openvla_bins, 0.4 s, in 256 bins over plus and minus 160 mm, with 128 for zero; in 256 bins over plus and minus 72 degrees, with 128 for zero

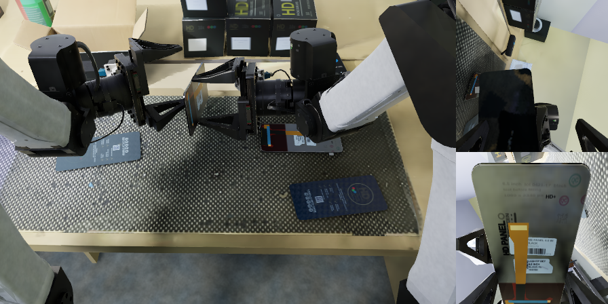R -41 -84 600, -99 2 15, 9 86 51, 73. L -83 -124 610, 87 -32 38, -5 -81 -59, 95. Camera 559, -1 -62 -79

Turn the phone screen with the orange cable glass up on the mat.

129 128 129 128 128 128 169 128 128 128 128 128 127 255
